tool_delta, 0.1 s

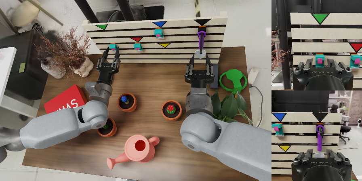R 65 643 392, 15 25 96, 99 0 -16, 39. L -280 676 504, 16 7 98, 99 0 -16, 44. Camera 857, -23 89 39, 97 26 0

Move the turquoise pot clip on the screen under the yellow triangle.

R501501494500500500501 L502500503500500500456
